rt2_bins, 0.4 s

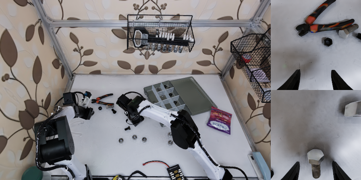R 353 87 21, 27 2 -96, -73 -64 -22, 56. L 384 361 55, 52 -19 -83, -35 -94 0, 54. Camera -121 64 881, 63 2 -78, 1 -100 -1

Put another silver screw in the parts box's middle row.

0 128 128 127 128 128 128 218 128 128 128 128 128 128 108
